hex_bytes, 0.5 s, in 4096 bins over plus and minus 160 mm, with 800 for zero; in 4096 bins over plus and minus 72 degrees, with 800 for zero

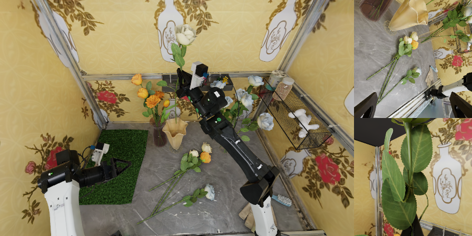R 10 301 539, -52 -46 72, 79 5 61, 2. L -217 571 281, 71 48 51, 62 -78 -12, 94. Camera 877, 0 72 70, 100 0 0

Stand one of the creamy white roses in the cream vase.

3909767227B5787858FFF800800800800800800000
